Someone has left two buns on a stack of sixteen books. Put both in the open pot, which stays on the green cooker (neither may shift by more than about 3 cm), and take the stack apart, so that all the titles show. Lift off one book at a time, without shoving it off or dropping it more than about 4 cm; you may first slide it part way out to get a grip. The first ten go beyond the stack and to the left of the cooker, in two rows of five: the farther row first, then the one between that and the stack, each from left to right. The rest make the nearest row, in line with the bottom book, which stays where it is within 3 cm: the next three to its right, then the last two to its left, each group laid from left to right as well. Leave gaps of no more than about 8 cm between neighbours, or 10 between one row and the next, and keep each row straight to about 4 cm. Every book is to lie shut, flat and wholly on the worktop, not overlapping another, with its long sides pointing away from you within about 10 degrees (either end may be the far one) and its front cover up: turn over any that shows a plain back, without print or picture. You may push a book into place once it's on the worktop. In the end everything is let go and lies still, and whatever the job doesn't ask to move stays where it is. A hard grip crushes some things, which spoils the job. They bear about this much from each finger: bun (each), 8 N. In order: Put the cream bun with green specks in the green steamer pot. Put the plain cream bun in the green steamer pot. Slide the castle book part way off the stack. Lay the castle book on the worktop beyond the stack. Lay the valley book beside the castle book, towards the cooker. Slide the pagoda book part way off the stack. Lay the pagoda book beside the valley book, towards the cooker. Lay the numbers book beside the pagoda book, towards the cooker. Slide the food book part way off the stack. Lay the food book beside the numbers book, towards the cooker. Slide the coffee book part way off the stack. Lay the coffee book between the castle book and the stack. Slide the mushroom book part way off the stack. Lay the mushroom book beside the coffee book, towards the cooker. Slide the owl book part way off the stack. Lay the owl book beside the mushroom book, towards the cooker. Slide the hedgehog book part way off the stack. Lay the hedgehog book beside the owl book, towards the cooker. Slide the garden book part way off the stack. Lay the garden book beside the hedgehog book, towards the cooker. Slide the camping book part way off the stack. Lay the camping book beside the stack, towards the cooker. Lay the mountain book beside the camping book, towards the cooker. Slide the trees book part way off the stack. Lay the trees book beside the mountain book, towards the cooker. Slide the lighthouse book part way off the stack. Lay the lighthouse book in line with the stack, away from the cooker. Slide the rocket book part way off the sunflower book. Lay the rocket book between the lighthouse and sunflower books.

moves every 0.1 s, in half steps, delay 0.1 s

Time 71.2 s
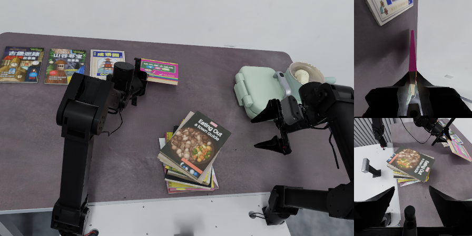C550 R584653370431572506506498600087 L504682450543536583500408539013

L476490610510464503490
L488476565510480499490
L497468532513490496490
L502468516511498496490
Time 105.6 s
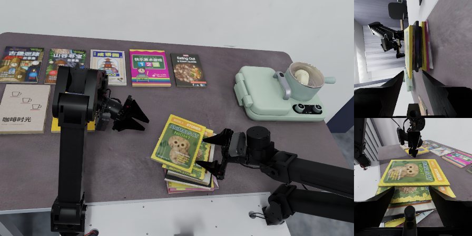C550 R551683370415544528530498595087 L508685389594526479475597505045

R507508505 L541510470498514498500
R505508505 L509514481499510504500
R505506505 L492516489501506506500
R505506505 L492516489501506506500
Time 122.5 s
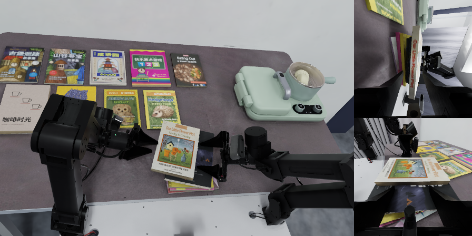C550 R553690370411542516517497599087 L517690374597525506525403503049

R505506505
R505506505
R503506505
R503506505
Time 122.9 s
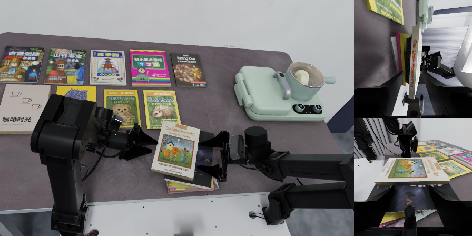C550 R553690370411542517517497598087 L517690374597525506525403503049

R503506505
R503506505
R503506505
R504504503 L522500501
R504504503 L542500502
R503504505 L554498504
R502504502 L553498508498496498500
L531490507499494490460
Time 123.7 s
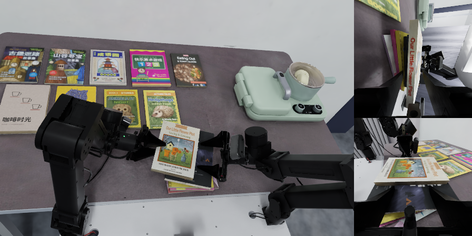C550 R553690370411543517518497598087 L524690374597525505525403502049

L507480507501496482460
R502502502 L495474505501498478466
R502504502 L493474503499498478481
R510492499 L482452499500500486481
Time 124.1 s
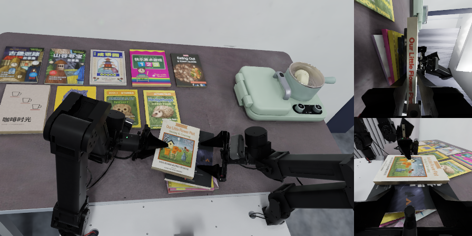C550 R553690370411543518518497598087 L526688374598516508516401502019

R521478497 L470426498501502492482
R525474496501492496500 L496450540495498503483
R521472495501480492500 L530480583495496509483
R517466492503474492500 L546496614494486513483
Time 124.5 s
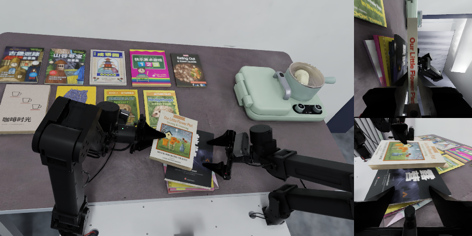C550 R558689372415549521523499597087 L524679380598514510514401505017

R516464490505472493500 L549496619496484516490
R527458494504468488500 L551490617498484516490
R539452498503462482500 L554490615498484516490
R545450497503460480500 L562492610501484518490
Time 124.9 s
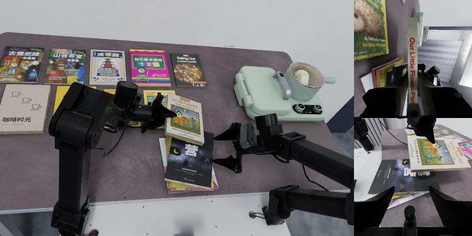C550 R565685375422561512513498599087 L533680403594526520524404511017

R545450495503460480500 L567492609503484519490
R546450501503460480500 L576500600509486524490
R548450505503462480500 L583510597512488528490
R524466500503474492500 L574518576514492528490
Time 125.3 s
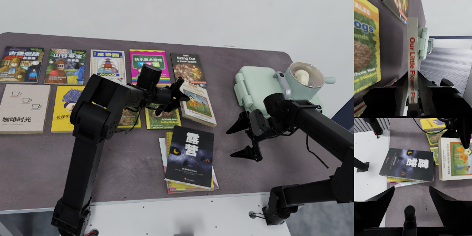C550 R576678377435576495494500600087 L546682423586541531538409514017

R501478494505484505500 L562522556515496524490
R486484498506492511500 L533510533510498514490
R483482504506496513500 L516494516508500503490
R483482506506496513500 L508482511507502495490
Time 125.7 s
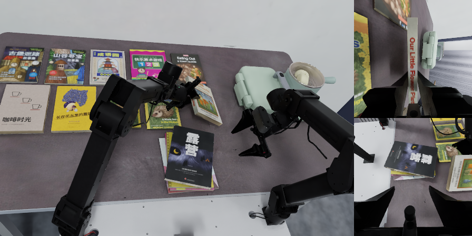C550 R580677376440580490486502599087 L555688431577553535552416512017

R483482506506496513500 L508478511509502493490
R485484504504496511500 L508478511509502493490
R490490502503498509500 L508478511509502493490
R494494501 L507482509507502495490
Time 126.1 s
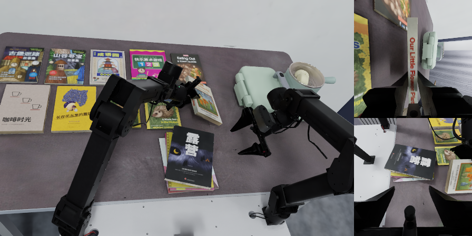C550 R579675376438578491485500599087 L555688432577553535552415512017

R496498499 L506488503
L504494501
hold
hold
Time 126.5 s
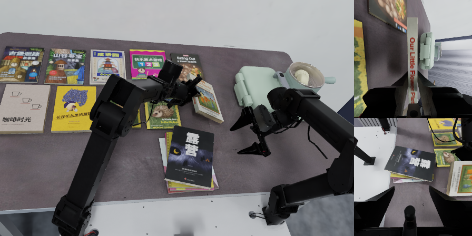C550 R578675376436576491485499599087 L555686433579550536550414509017

hold
L506512501
L510526501
L512538500
L512540498
L506534499499498508540
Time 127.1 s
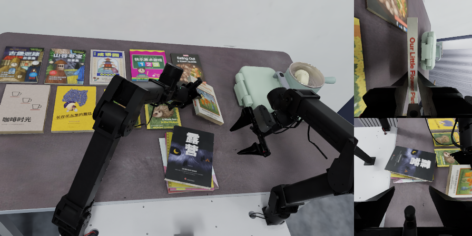C550 R578675376436576491484499599087 L557690433579549536550414508017

L500528498496498514540
L498528500495498519540
L494538497493496523540
L493546493492496525529
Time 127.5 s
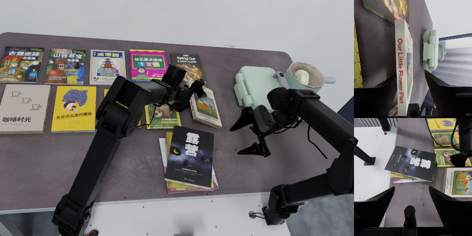C550 R578675376436576491484499599087 L559692434578552535553416507059

L493546493492496525514
L475534490493498519500
L459526488494498513500
L447520488495496509500
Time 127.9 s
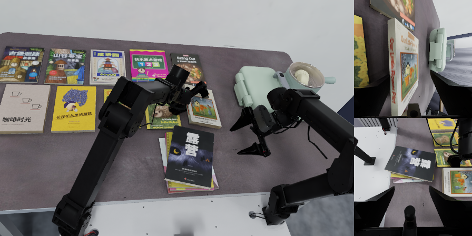C550 R578675376436576491484499599087 L558696433571561535562422508087

L445514488495496505500
L453496489495498503500
L461482488
L454482457512528512500
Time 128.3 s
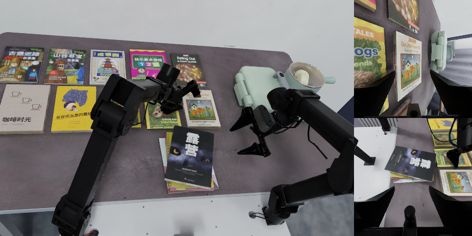C550 R578675376436576491484499599087 L550694433571560536562422508087

L442494425529556521500
L439504410539570522500
L439508406544572519500
L444512403547572513500
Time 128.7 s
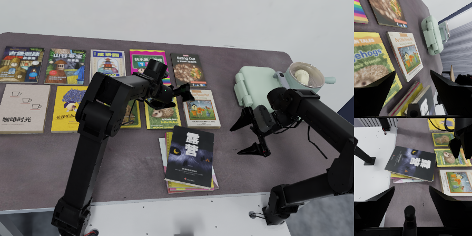C550 R578675376436576491484499599087 L541688422577558524563429469087

L446512401547570509500
L451512398548566505500
L453510396548564501500
L457510395549560495500
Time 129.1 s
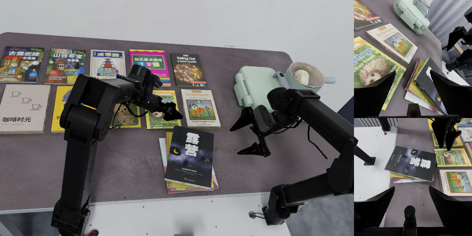C550 R578675376436576491484499599087 L532687405583555509541449424087

L459508393548558493500
L466508392548556489500
L470508390548554487500
L476508403540544488500
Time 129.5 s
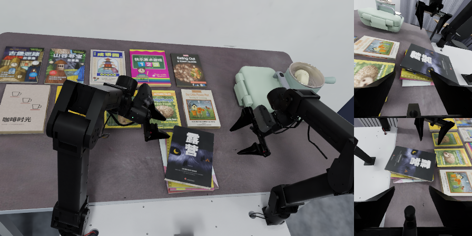C550 R578675376436576491484499599087 L525686387588548497507481402087

L482508416530534488500
L488508446513520494500
L493508467498508500500
L495508477490502502500
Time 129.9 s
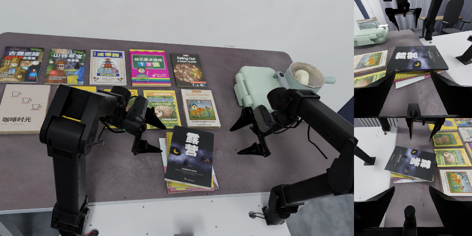C550 R578675376436576491484499599087 L523687377590543490487504401087

L495508479487500504500
L495510479485500504500
L495510479485500504500
L496508483490500502500
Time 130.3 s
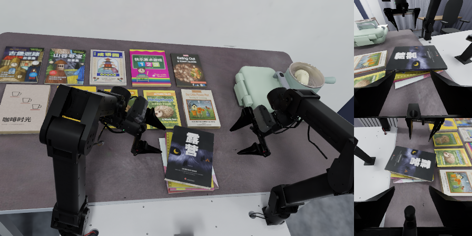C550 R578675376436576491484499599087 L522687377590543489486503401087

L498506490493500503500
L499502496
hold
hold
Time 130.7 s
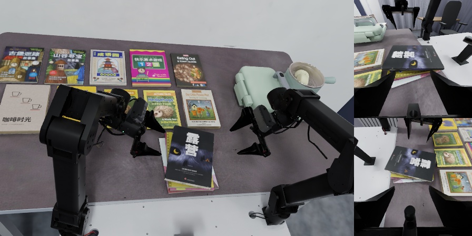C550 R578675376436576491484499599087 L522687375589543487486499401087

hold
hold
hold
hold
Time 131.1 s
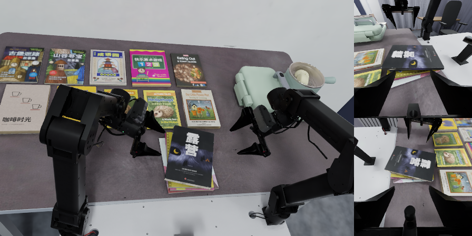C550 R578675376436576491484499599087 L522687375589544487486498401087

hold
L510520499
L519540497
L519542497
L514530500
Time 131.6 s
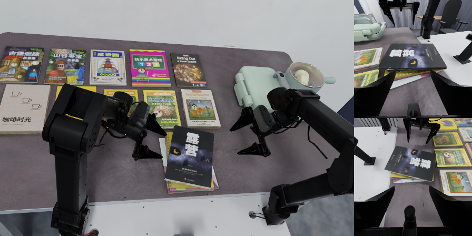C550 R578675376436576491484499599087 L524692374589544487486499401087

L516516500
L521510497
R502508500484514502500 L529504492498490500500
R504516501467528505500 L536504487498484500500
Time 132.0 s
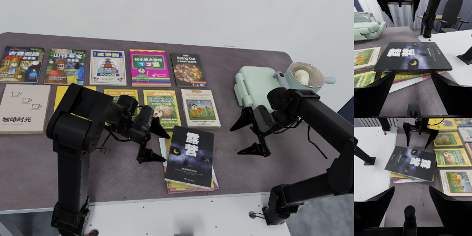C550 R578675376436576491485500599087 L528694373589544487486499401087

R504524501446548510476 L536500491500480498500
R504528501431558514476 L533500495500480500500
R504530501425562515487 L529502496500478502500
R504530503423562515500 L527504494500478502500
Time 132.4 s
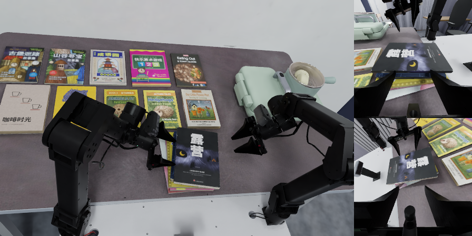C550 R579679377429569486508528596065 L533694371590544495495499400087

R504530503423562517500 L527508494500478500500
R504530501421560517500 L527512494500476500500
R494528497420556520500 L510510498500482502500
R487526494418552522500 L494508501497490504500
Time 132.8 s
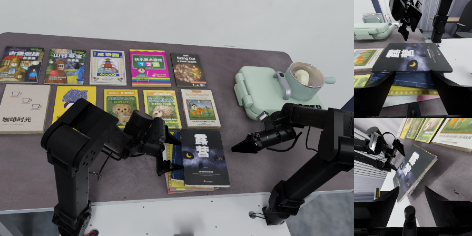C550 R580686378415551486536576555064 L539694369590543507508500400087

R479518493430540522500 L486512502497494504500
R477510491440528521500 L486512500
R484504496466516513500 L490508501
R494500497485506504500 L492508501
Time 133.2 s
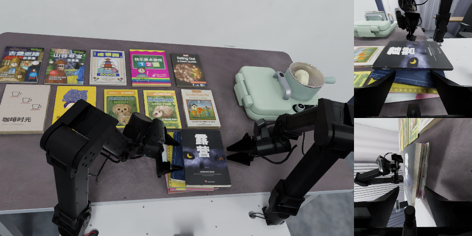C550 R577690377406533489532594510064 L538695369589544509511499401087

L494508501
L494508501
L494508501
L494508499
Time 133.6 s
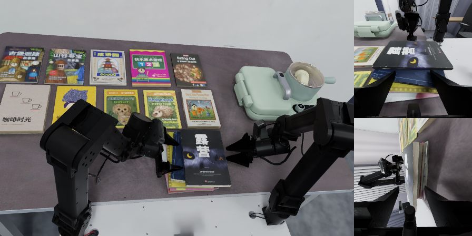C550 R577690377406531489531595506064 L538696369590544509510499401087

L496508499
L496506499
L498506500
L498506500
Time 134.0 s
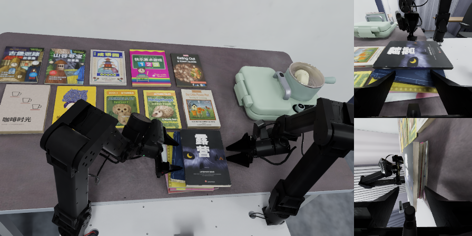C550 R577690377406531489531595505064 L538696369590543509510500401087

L498506500
L498506502
L498504502
L498504500
R478502497500502500500 L498504500
R458500494500504500500 L498504502
R448498496502508502500 L498504502
R445498500499510504500 L498504500
R469490507499508508460 L498504500
